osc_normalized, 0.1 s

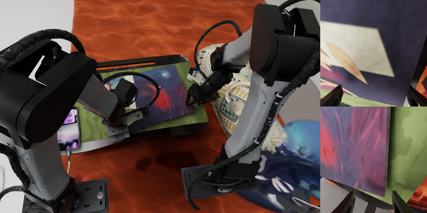R 288 -216 45, -8 35 -93, 17 -92 -36, 55. L 243 83 32, 22 5 -97, -96 -18 -23, 93. Camera -23 7 706, 42 -12 -90, -14 -99 7

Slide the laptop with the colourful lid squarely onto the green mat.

[-0.001, 0.000, -0.012, 0.000, 0.000, 0.000, -0.20, 0.000, 0.000, 0.000, 0.000, 0.000, 0.000, -0.99]
